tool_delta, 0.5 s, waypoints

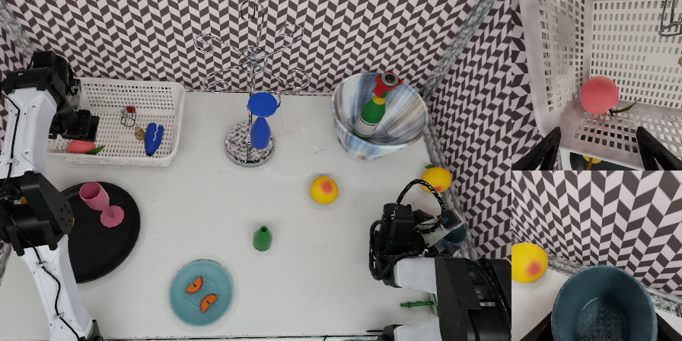R 469 780 274, 91 27 31, 34 -9 -94, 78. L -427 729 500, -20 96 19, 98 20 5, 83. Camera 851, 3 87 49, 100 -3 0

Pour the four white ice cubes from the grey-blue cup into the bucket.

R483502504502500507459 L500500500500500500501
